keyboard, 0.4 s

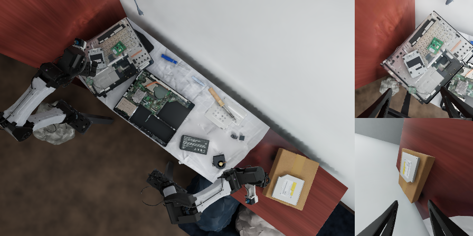R 401 1119 -244, 77 59 -24, -61 79 -1, 61. L -410 1061 294, 7 88 47, 97 5 -24, 95. Camera 1265, 0 100 4, 100 0 0

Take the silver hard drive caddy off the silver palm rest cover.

R> a85 f6 w43 k12 q15 j8 z12 L> d7 f57 w12 i5 q16 l1
